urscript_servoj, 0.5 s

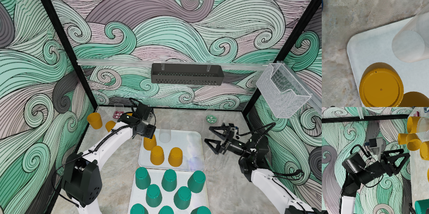R joints -3 78 40 36 -65 90, 345 -167 271, 46 89 -1, -2 0 -100, 92. L joints -23 105 92 -47 -3 -2, 429 133 164, 48 -15 -87, -33 -94 -2, 67. Camera -46 39 852, 69 3 -72, 5 -100 1
servoj([-0.0449, 1.3642, 0.7065, 0.6329, -1.1412, 1.5767]) # right
rq_move(3) # right
servoj([-0.3977, 1.8357, 1.6056, -0.8223, -0.0567, -0.0386]) # left
rq_move(69) # left

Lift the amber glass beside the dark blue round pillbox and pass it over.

rq_move(1) # right
servoj([-0.2607, 1.9938, 1.8694, -0.9327, -0.0728, -0.0298]) # left
rq_move(157) # left
